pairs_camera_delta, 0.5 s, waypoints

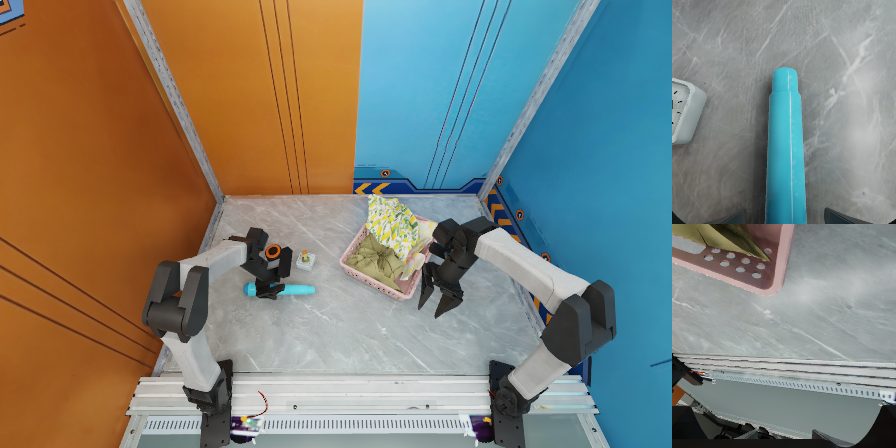R 243 225 720, -41 79 46, 89 45 3, 47. L -206 217 930, 50 57 65, 1 75 -66, 67. Camera 879, -1 -64 -77

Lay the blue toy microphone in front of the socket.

R: rotation rx=+0.0 ry=+0.1 rz=+0.1 grip=-1 | L: position x=-6 y=-30 z=-40 rotation rx=+0.0 ry=-0.4 rz=+0.3 grip=-1
